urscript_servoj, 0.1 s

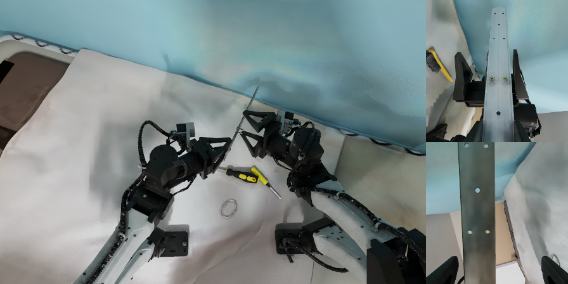R joints 19 66 22 32 -27 96, 305 -42 198, 67 72 -18, -26 0 -97, 84. L joints -26 46 24 11 32 -93, 229 18 239, 51 -84 -17, 23 -6 97, 31. Camera -7 53 867, 36 0 -93, -2 -100 -1
servoj([0.3378, 1.1549, 0.3873, 0.5636, -0.4719, 1.6703]) # right
rq_move(27) # right
servoj([-0.4623, 0.8109, 0.4119, 0.1939, 0.5573, -1.6260]) # left
rq_move(170) # left

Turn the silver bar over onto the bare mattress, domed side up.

servoj([0.3428, 1.1995, 0.4187, 0.6310, -0.4596, 1.6962]) # right
rq_move(56) # right
rq_move(255) # left
